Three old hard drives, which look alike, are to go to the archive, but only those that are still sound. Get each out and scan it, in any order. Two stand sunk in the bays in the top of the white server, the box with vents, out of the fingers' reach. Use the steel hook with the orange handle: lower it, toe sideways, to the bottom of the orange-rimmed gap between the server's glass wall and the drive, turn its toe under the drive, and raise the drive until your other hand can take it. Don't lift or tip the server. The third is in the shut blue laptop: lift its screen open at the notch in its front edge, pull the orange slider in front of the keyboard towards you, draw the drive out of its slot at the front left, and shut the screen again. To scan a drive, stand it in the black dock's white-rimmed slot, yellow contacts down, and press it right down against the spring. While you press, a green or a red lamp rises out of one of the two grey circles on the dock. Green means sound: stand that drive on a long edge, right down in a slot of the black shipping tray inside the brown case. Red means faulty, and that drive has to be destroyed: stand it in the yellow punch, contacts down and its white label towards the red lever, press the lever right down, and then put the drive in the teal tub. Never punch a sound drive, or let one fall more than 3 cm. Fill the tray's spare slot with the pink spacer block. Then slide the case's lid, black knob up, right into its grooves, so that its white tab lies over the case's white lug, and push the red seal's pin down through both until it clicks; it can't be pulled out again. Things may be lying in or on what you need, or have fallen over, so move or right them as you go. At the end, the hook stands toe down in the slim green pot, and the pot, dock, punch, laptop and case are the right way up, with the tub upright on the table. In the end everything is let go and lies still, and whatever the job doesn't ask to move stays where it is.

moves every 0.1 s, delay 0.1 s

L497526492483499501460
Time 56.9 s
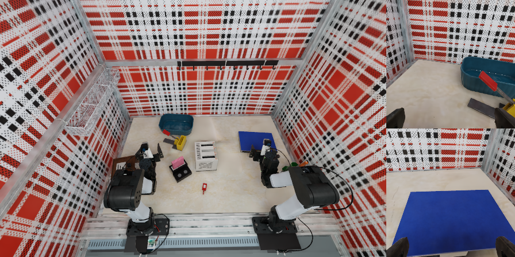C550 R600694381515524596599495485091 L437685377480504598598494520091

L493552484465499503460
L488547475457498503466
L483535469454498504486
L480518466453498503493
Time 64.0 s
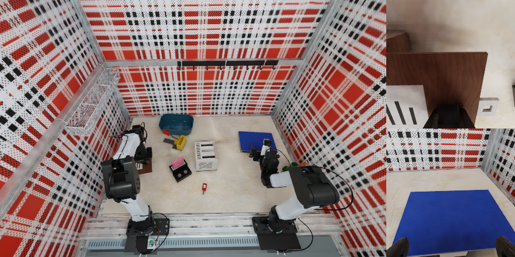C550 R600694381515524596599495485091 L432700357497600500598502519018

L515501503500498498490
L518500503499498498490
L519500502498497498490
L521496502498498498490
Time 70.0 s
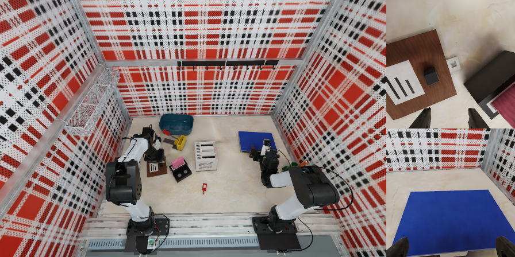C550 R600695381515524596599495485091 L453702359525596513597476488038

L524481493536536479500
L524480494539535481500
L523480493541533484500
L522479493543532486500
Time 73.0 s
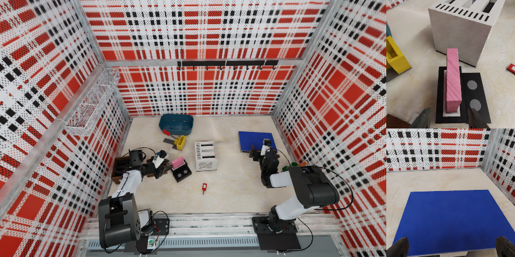C550 R600695381515524596599495485091 L468693351573548549555502416038

L510511508499498501500
L508509506499498502500
L507508505499499502500
L504506504
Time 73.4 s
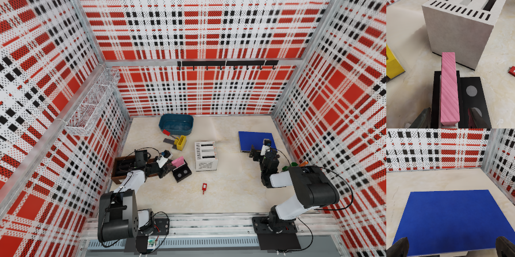C550 R600695381515524596599495486091 L472696352574548547554501416038

L500505504
L499504503499497502500
L499504502499498502500
L499504502
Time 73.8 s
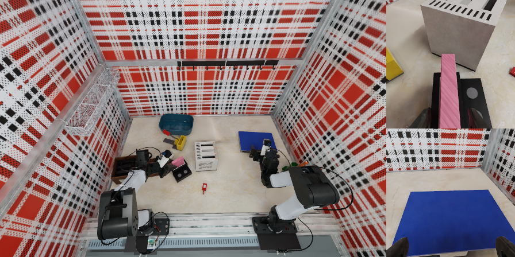C550 R600695381515524596599495486091 L473696353574549547554501416038

L499503501
L500503501500498501463
L500502501500499501463
L500501501500499501485
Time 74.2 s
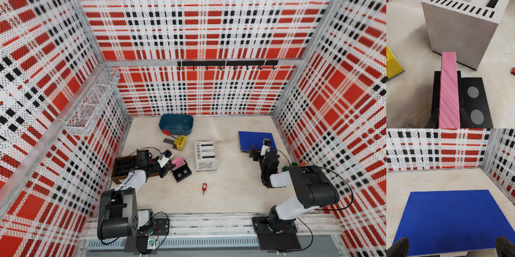C550 R600695381515524596599495486091 L473697353573550548554501416016

L500500500500500501486
L500501500500500501486
L500500500500500501486
L499498499
L499496498500500500490
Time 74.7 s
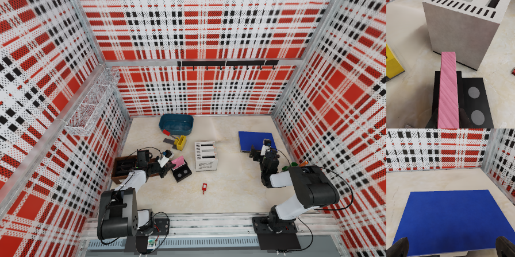C550 R600695381515524596599495486091 L473697354572550548555501416015

L498494498
L498493498
L498490499501500499490
L499488500
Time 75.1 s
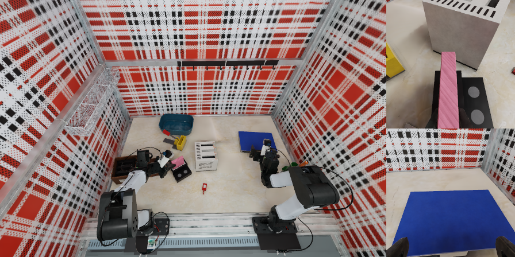C550 R600695381515524596599495486091 L473697353572550548555501417015

L499488500
L500489500
L500489501502501498490
L500489501502501498490
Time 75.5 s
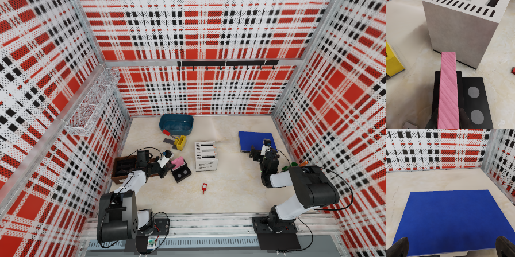C550 R600695381515524596599495486091 L473697353571551548556501417015

L500489501502501498490
L500489501502501498490
L500490501502501498490
L500492502502501498490
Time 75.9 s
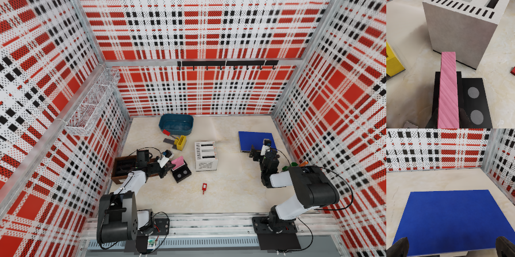C550 R600695381515524596599495486091 L473696353571551548556501417015

L501494501502501498490
L501495501
L501497501
L501497501
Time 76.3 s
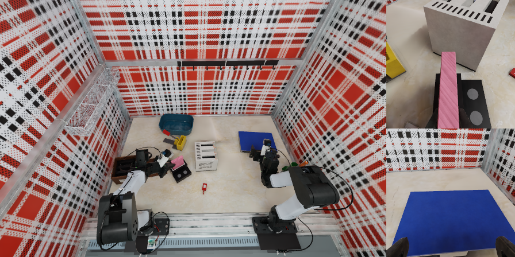C550 R600695381515524596599495486091 L473695353572550548555500417015

L501498501
L501498501
L501498501
L501498501
L501498501
L500498501
L500498501
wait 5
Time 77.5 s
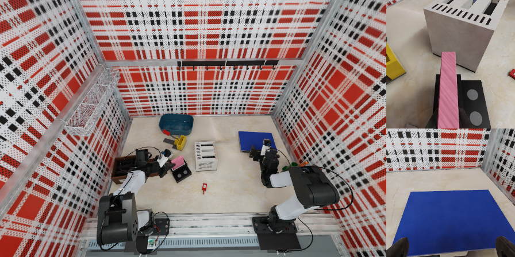C550 R600695381515524596599495486091 L473694353573549548555501417015

hold
L500499499
L499497498499501500490
L499495497
L499495497
L499495496
L499495495496499500490
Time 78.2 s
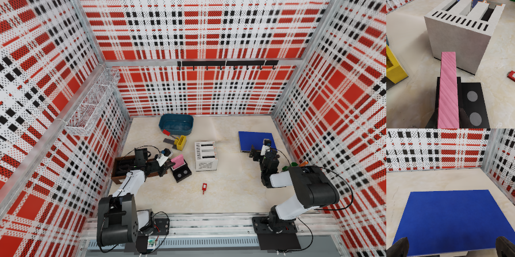C550 R600695381515524596599495486091 L473692353573547548554502416015

L499493495496499500490
L499492495495499501490
L498492496495498501490
L498492497495498501490
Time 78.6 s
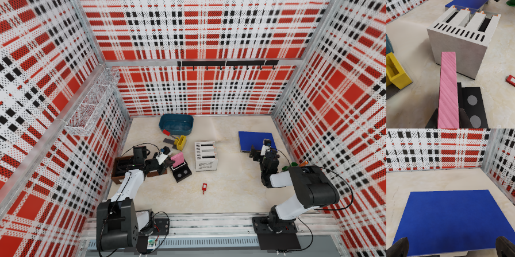C550 R600695381515524596599495486091 L473687353574546549553505416015

L498499495494498501490
L498505495493498501490
L499510494492498501490
L498511494492498501490
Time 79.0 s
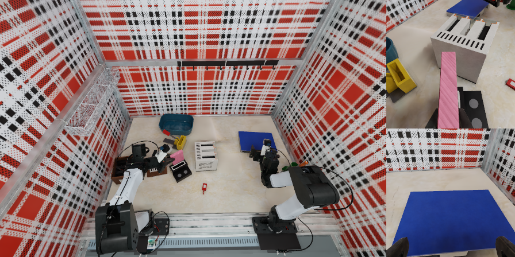C550 R600695381515524596599495486091 L473682354574545550553507416015

L498510495493498501490
L498510495493498501490
L498509496494498501490
L498508498496498501490
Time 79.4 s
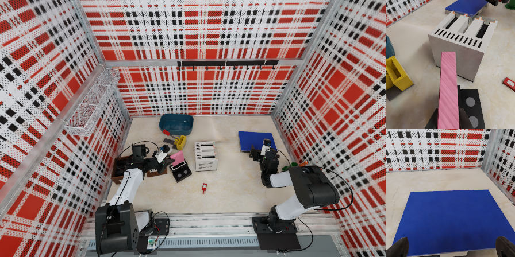C550 R600695381515524596599495486091 L473683353574546549553504416015

L498506499497498501490
L498505500
L499504500
L499503500
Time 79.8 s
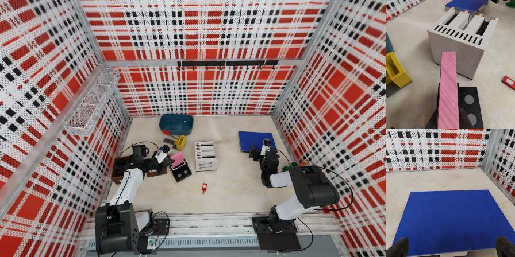C550 R600695381515524596599495486091 L473684353573548549554502416015

L500503500
L500502500
hold
hold
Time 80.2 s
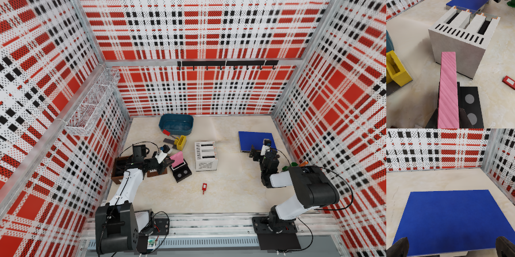C550 R600695381515524596599495486091 L472684353573548549555502416015

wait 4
L490505493496499508490
L479509487492497517490
L463503487491495527490
L452492490493496534490
L440483491492497540490
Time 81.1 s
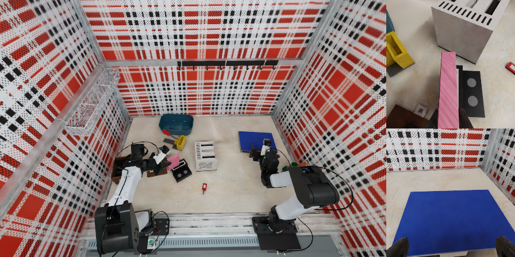C550 R600695381515524596599495486091 L466686351562562548558504419015

L433482489490499544490
L429487487484502547490
L427493484479504548490
L427496482475507547490
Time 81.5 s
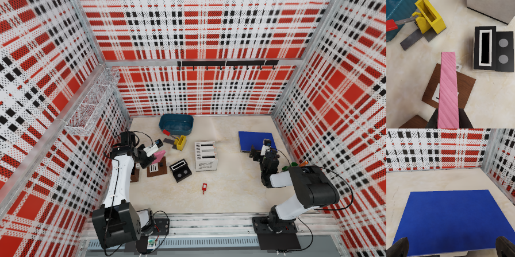C550 R600695381515524596599495486091 L446678354530584546556523421015

L426496481473509546490
L428497483471511543490
L430497485470513541490
L437499487470513535490
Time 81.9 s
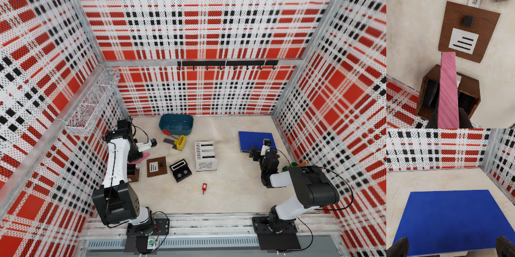C550 R600695381515524596599495486091 L426677354494597524540525412015

L443499487472512531490
L454501490477510524490
L463501493481508519490
L475505491485506513490
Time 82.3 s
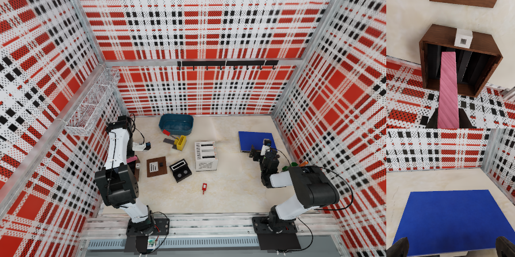C550 R600695381515524596599495486091 L412679354471596506527514405015

L484508489488505509490
L490505489492503506490
L493503490493502504490
L495499492495502503490
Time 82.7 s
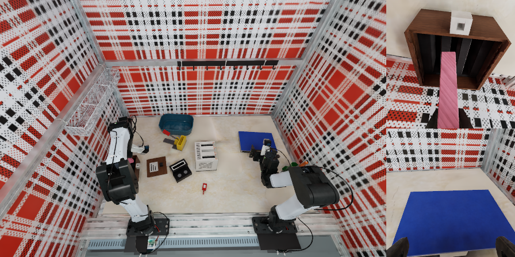C550 R600695381515524596599495486091 L407682354464593498522506403015

L495498492495502503490
L495498492495501503490
L495498492495501503490
L496499493496501502490
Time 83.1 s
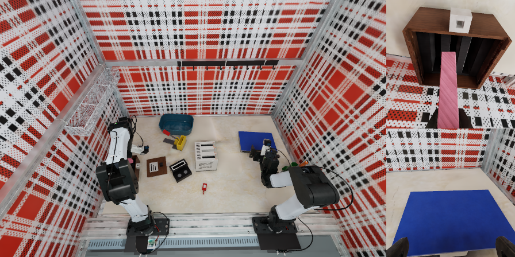C550 R600695381515524596599495486091 L406682353462593497521506402015

L498500494496501501490
L500500495
L501500497
hold
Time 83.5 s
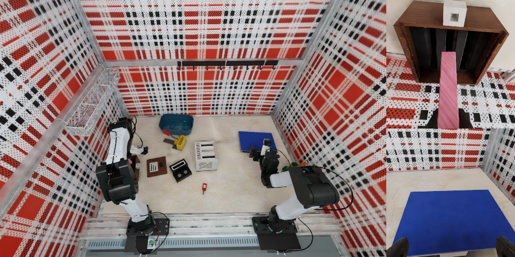C550 R600695381515524596599495486091 L405682352461592495520503402015

hold
hold
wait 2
L501501506503504501490
L503502511504508501490
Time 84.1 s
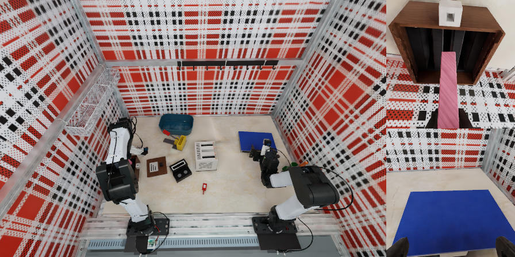C550 R600695381515524596599495486091 L405682351461592494520502402015

L503508510506508502490
L503512506507506502490
L502508504507504502490
L501503504507502502490
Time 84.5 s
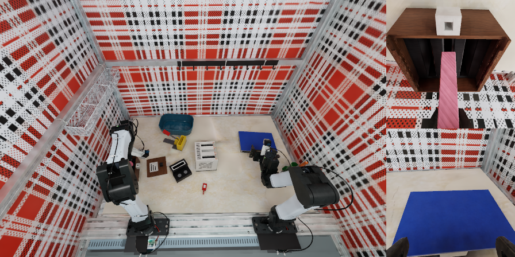C550 R600695381515524596599495486091 L406687351461592495515501401015

L501501505507501502490
L502502502506501501490
L503502499505501501490
L503500500505501501490
